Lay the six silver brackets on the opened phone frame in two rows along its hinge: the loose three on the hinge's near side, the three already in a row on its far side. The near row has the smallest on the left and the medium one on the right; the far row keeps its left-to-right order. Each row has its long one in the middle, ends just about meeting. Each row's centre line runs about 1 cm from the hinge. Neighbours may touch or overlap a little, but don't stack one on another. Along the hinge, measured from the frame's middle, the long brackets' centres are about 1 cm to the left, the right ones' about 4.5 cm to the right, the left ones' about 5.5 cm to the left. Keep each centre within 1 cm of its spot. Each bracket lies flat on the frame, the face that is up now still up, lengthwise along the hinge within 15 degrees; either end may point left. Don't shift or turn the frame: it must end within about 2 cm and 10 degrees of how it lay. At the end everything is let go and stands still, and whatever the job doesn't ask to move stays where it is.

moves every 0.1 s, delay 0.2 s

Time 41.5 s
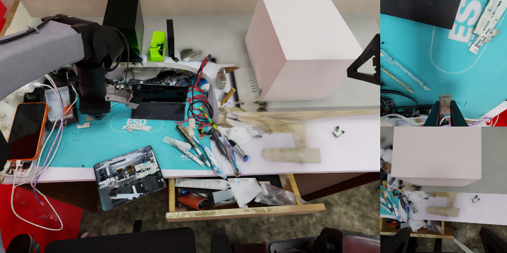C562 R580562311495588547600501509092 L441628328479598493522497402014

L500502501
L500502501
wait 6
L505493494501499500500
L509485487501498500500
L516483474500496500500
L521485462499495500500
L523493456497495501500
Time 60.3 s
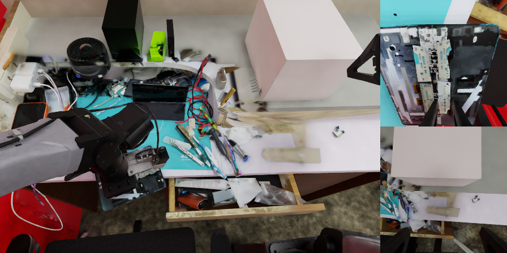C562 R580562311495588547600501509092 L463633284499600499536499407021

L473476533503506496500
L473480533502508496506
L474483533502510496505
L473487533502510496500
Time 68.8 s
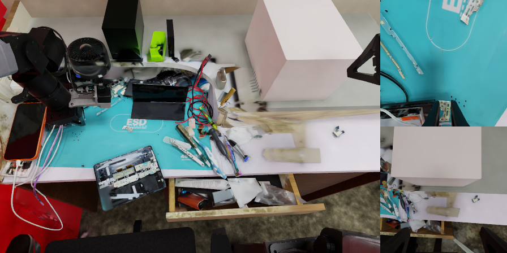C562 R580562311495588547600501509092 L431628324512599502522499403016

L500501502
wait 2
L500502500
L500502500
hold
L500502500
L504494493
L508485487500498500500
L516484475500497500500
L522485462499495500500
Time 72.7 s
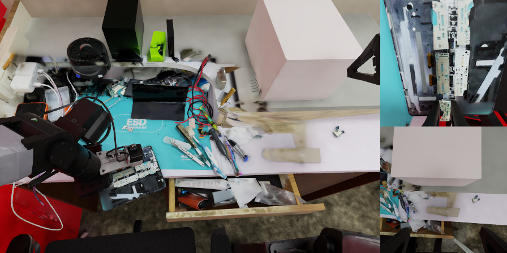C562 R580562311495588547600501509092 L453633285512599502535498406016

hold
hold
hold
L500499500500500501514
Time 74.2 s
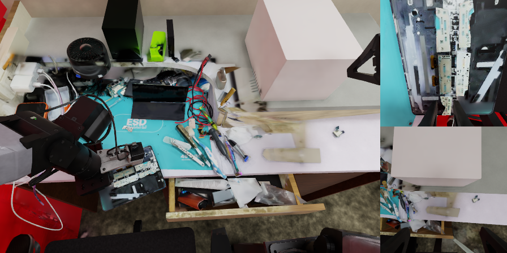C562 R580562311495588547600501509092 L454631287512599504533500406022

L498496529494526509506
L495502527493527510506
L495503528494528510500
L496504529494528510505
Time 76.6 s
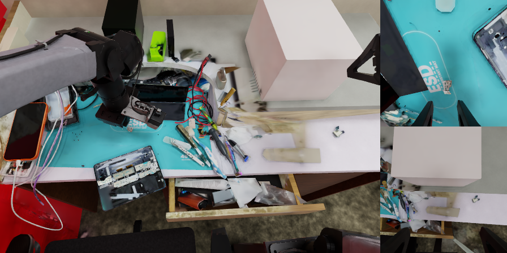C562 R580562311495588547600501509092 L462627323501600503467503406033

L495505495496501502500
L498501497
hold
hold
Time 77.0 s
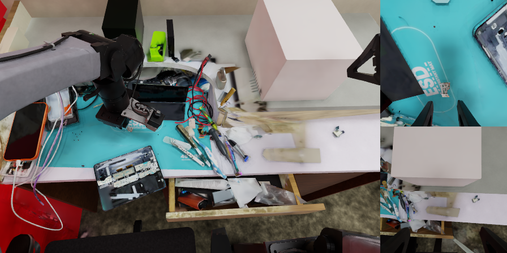C562 R580562311495588547600501509092 L460630323498600499466498406033

hold
hold
L500504500500497500500
L501507500500493500500
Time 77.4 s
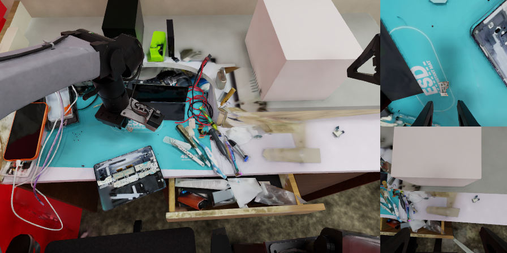C562 R580562311495588547600501509092 L460630323498600498466498406033

L501510500500493500500
L501512500500494500500
L501514500501496499500
L501515501501497499500
L501516501501497499500
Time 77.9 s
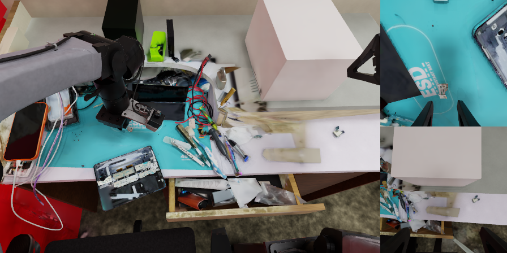C562 R580562311495588547600501509092 L460631323497600497469497405033

L502515502502497499500
L501514501502497499500
L501513500501497499500
L502510501501497499500
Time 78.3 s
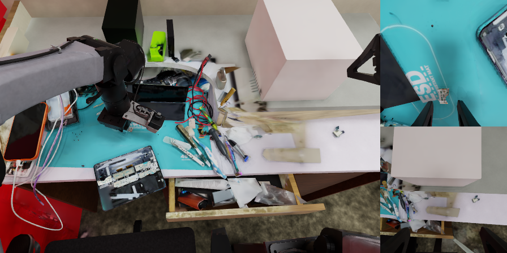C562 R580562311495588547600501509092 L460633323497600497469497405033

L502509501501497499500
L501508501501497499500
L501507501501497499500
L501507501501497499495
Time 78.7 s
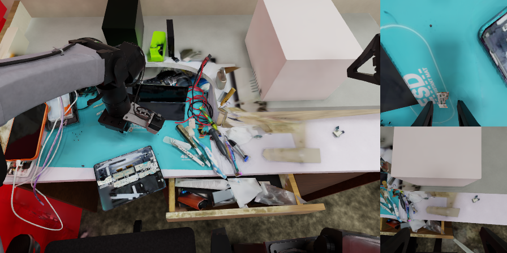C562 R580562311495588547600501509092 L460635323497600497469496405033

L501507500501497499495
L501506500501498499495
L501504500501498499495
L502501501501499499495
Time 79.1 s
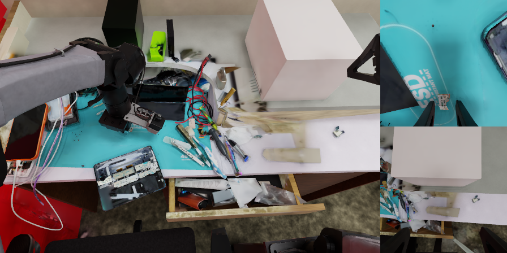C562 R580562311495588547600501509092 L460636323498600498470497405029

L501501500500500500495
L501501499500500500495
L501501498500501500495
L500501498499501500495
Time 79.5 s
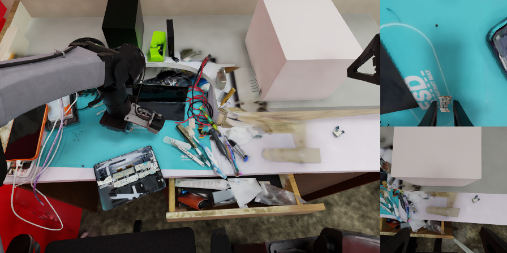C562 R580562311495588547600501509092 L460636323498600499472498404022

L500501498499501500495
L500501498500501500495
L500501498500501500495
L501501499500501500495
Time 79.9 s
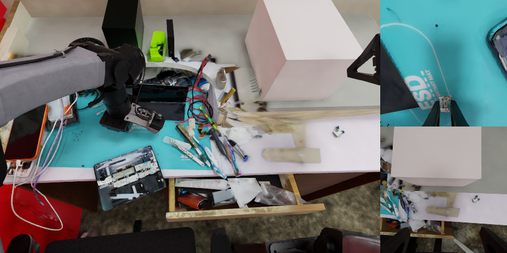C562 R580562311495588547600501509092 L460636323498600499472498404015

L501501499500501500495
L501501499500501500495
L501501499500501500509
L501494499
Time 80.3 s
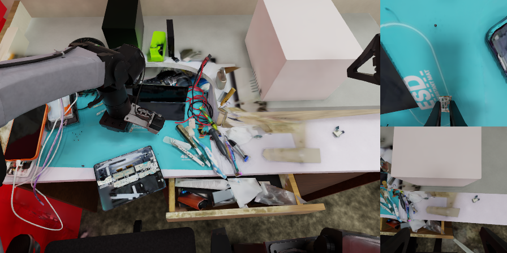C562 R580562311495588547600501509092 L460636323498600499472498404013

L501487499
L501479499
L501470499
L501471499
L501472501
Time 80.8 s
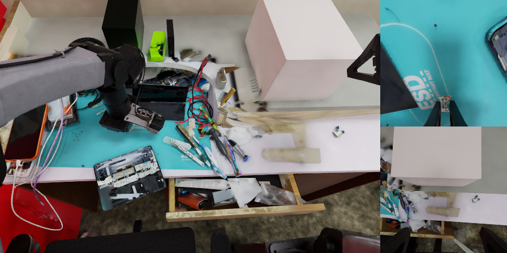C562 R580562311495588547600501509092 L460636323498600498472498404013

L501477500
L501478500
L502478502
L502478502
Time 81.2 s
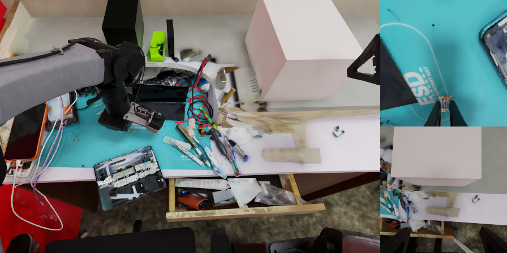C562 R580562311495588547600501509092 L460634322497600497472496404013

L502480502
L501484500
L500489500
L500494500
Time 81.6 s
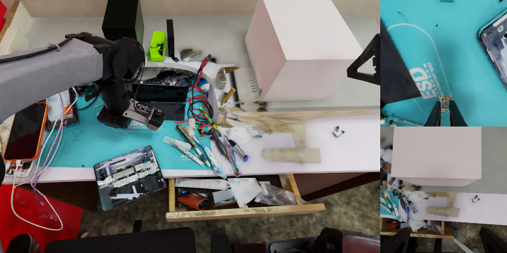C562 R580562311495588547600501509092 L460631323498600497472497404013

hold
hold
hold
hold
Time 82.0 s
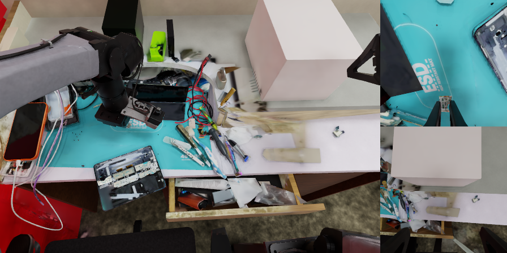C562 R580562311495588547600501509092 L460629323498600498472498404013

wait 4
L499493492500494500500
L498484484500489500500
L496484469500483500500
L493488457499479500500
L494497456497480500500
L496504459498478500500
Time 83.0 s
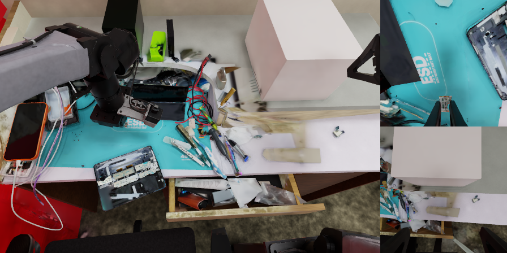C562 R580562311495588547600501509092 L459624320499600501477500403013

L497509461499477500500
L498510463499478499500
L500510465501478499500
L500511466502476498500
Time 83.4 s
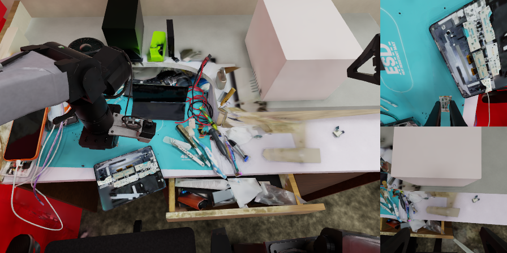C562 R580562311495588547600501509092 L456622305497600497495497400013

L500512467502478498500
L501514471502479498500
L502514477502480498500
L502515480501482498500
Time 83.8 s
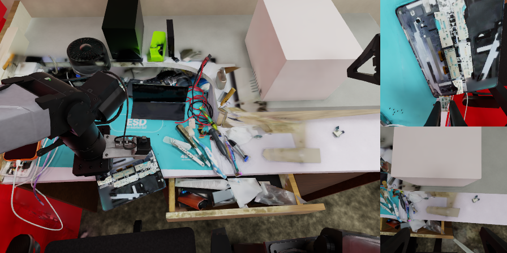C562 R580562311495588547600501509092 L453624290497600497515498401013

L502514483501484498500
L503511488501487498500
L504512492501491498500
L504513496501493498500
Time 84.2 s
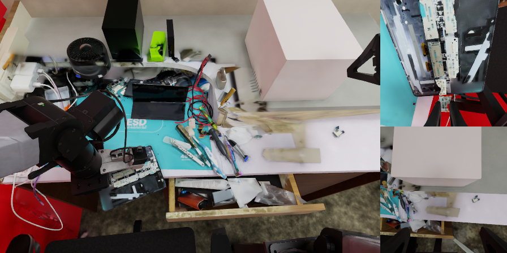C562 R580562311495588547600501509092 L452626284497600498527498404013

L504515496500495499500
L504515496500496499500
L504515496501497499500
L503516496500497499500
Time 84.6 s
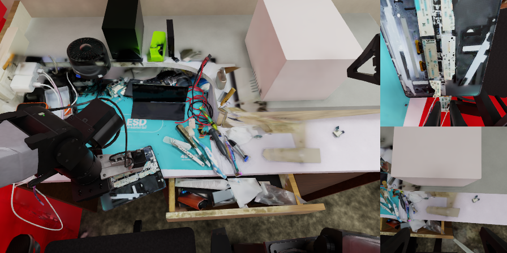C562 R580562311495588547600501509092 L452628281498600498533499406013

L502514497500497499500
L503510500501497498500
L503508500501497499500
L503508499
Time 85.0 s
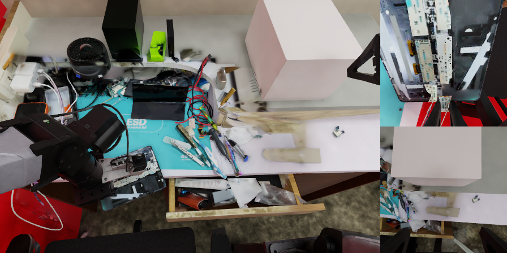C562 R580562311495588547600501509092 L452631280498600498533499406013

L503507499
L502507499
L501506499
L501504500
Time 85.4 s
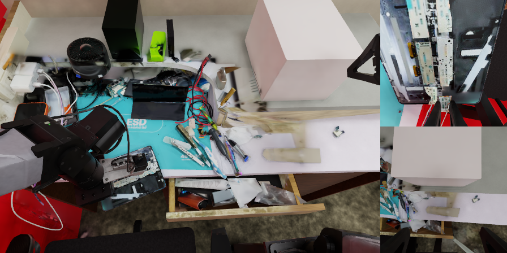C562 R580562311495588547600501509092 L452632280498600499534500406013

L501503500
L501502499
L500502499
L500502498
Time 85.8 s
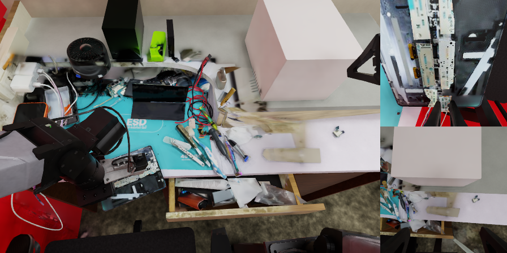C562 R580562311495588547600501509092 L452632280499600500536500407013

L499502498
L499502498
L499502499
hold
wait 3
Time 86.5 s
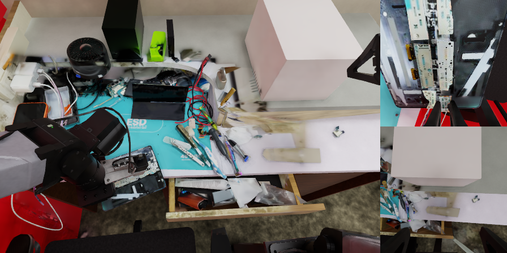C562 R580562311495588547600501509092 L452633280499600499536500407013

hold
L500499500499501500514
L500499500500501500506
hold
hold
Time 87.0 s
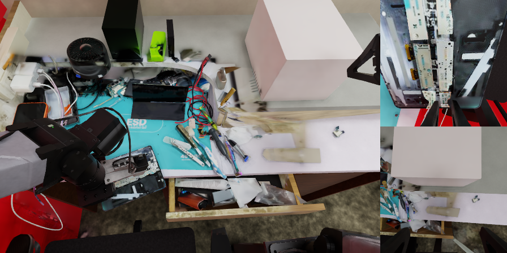C562 R580562311495588547600501509092 L452633280499600499536499407021

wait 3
L500489500
L500479500
L500463501501500497512
L501448502503500495512
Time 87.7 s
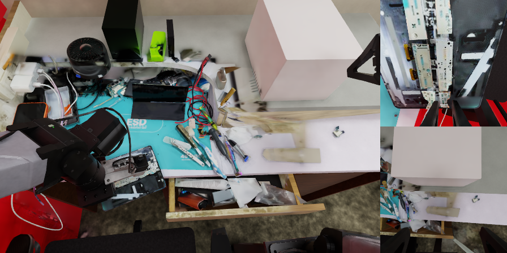C562 R580562311495588547600501509092 L452633280499600499536499407019

L500440500504500493518
L498440497503499494512
L495447494501499495514
L495454493500499496508
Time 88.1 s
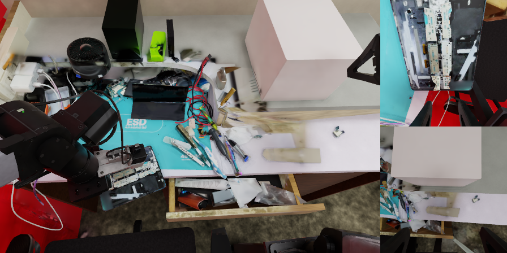C562 R580562311495588547600501509092 L454619281504600503535501406039

L495469493
L496481494
L496489495
L497491497
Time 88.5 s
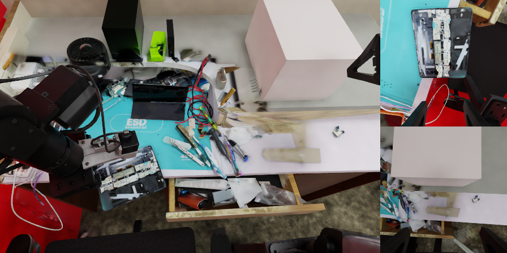C562 R580562311495588547600501509092 L454608281507600503536501407050

L498491500
L499491501
L500491501502500498500
L501493501
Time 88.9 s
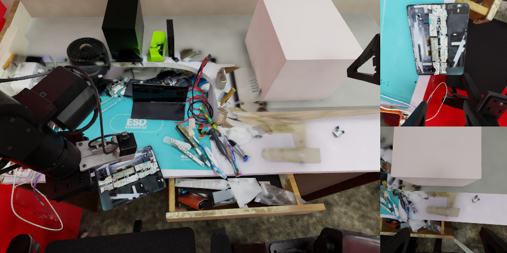C562 R580562311495588547600501509092 L453607280507600501536499407050

L500497500
L500500500
hold
hold
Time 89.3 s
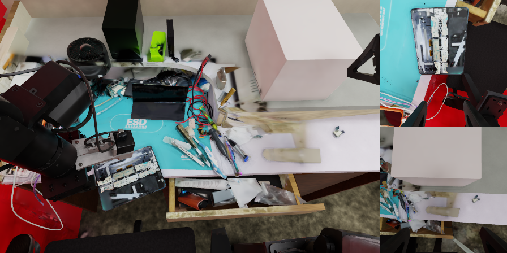C562 R580562311495588547600501509092 L453605280508600503536500407050

hold
hold
hold
hold
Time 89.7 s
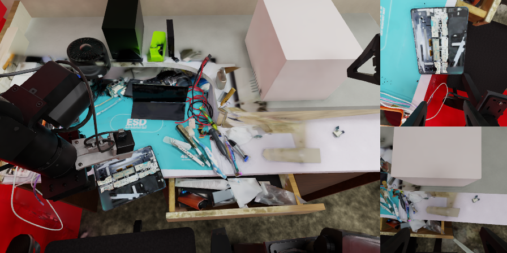C562 R580562311495588547600501509092 L453605280508600503536500407050

hold
hold
hold
hold
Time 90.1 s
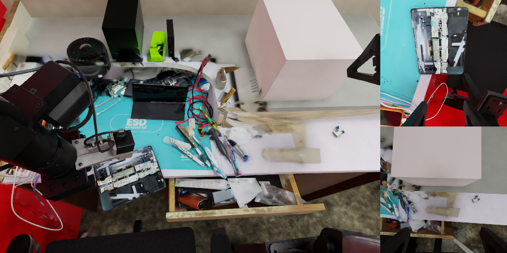C562 R580562311495588547600501509092 L453605280508600503536500407050

hold
hold
hold
hold
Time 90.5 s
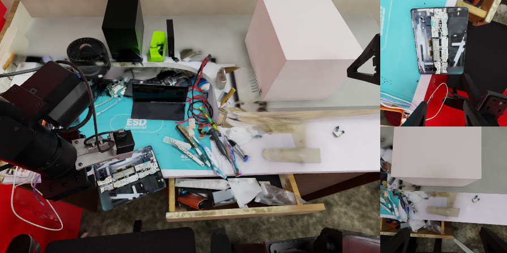C562 R580562311495588547600501509092 L453605280508600503536500407050

done
